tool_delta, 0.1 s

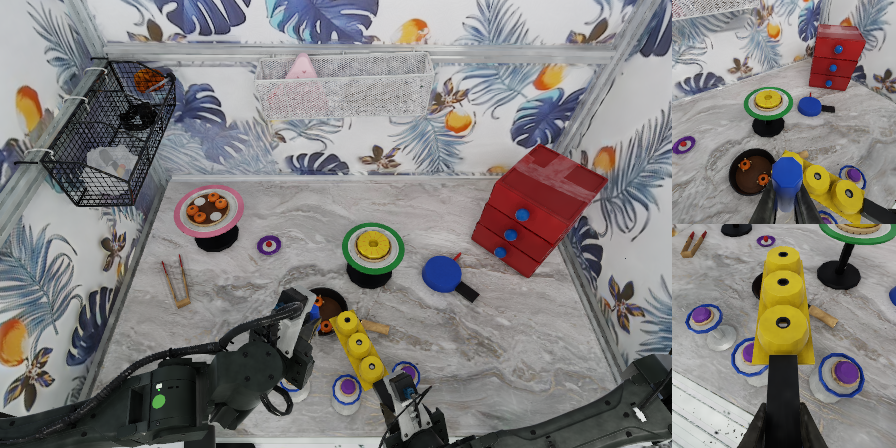R 99 729 181, -35 58 73, 91 1 42, 22. L -34 583 271, 54 34 77, 82 -1 -57, 14. Camera 874, 0 78 62, 100 -1 0

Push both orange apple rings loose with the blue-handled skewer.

R511545504483502510478 L504515523475506512486
